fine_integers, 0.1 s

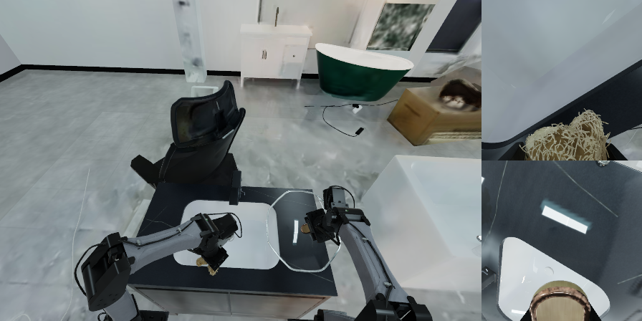R 299 -289 150, 35 16 -92, -86 -33 -38, 34. L 200 71 71, 1 0 -100, -62 -79 -1, 65. Camera -72 -36 876, 70 2 -71, 4 -100 1
29931,-28897,14958,-23052,15744,-2891,3394,19984,7104,7073,-29607,10251,-196,6549

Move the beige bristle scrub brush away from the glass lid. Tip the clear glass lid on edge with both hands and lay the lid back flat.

32265,-28364,16938,-21441,14120,-4234,0,17997,3089,7031,-30319,8056,95,2526
